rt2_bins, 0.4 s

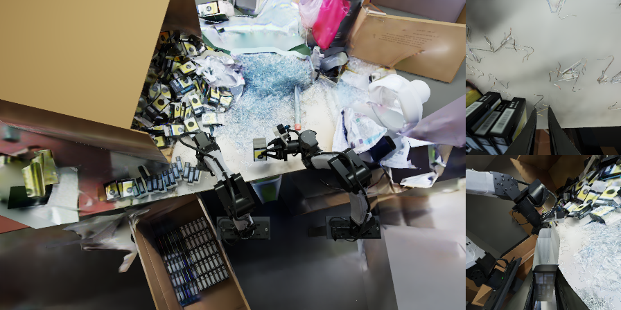R 314 150 114, -12 99 -3, 81 8 -58, 22. L 265 381 31, 0 10 -100, -7 -99 -10, 15. Camera -53 281 1437, 26 0 -97, -1 -100 0

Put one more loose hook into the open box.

0 128 128 128 128 128 128 199 128 128 126 128 128 128 213
